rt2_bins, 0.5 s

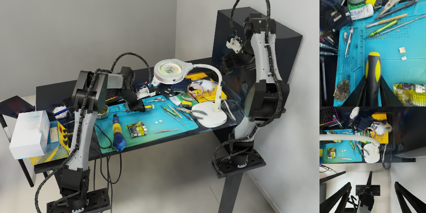R 195 -355 318, 47 1 -88, 1 -100 0, 93. L 419 -31 48, 14 -54 -83, -99 -3 -15, 28. Camera -601 208 854, 76 -24 -61, -31 -95 0

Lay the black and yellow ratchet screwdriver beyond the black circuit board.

0 128 128 128 128 128 128 0 126 129 117 130 131 128 255
